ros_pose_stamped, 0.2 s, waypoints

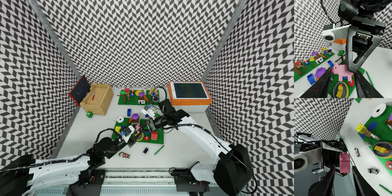R 198 -20 224, -19 88 -44, 45 -32 -84, 39. L 203 3 220, 67 -74 -7, -74 -65 -15, 48. Camera -47 -54 795, 64 1 -77, 0 -100 -1
right_pose: {position: {x: 0.1983, y: -0.0201, z: 0.2235}, orientation: {x: -0.810, y: -0.248, z: -0.045, w: 0.529}}
right_gripper: {position: 0.0386}
left_pose: {position: {x: 0.2025, y: 0.0031, z: 0.2201}, orientation: {x: 0.645, y: -0.349, z: 0.641, w: 0.227}}
left_gripper: {position: 0.0479}

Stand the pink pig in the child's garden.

right_pose: {position: {x: 0.2010, y: -0.0200, z: 0.2227}, orientation: {x: -0.812, y: -0.248, z: -0.050, w: 0.526}}
right_gripper: {position: 0.0380}
left_pose: {position: {x: 0.2025, y: 0.0031, z: 0.2199}, orientation: {x: 0.644, y: -0.349, z: 0.641, w: 0.227}}
left_gripper: {position: 0.0369}
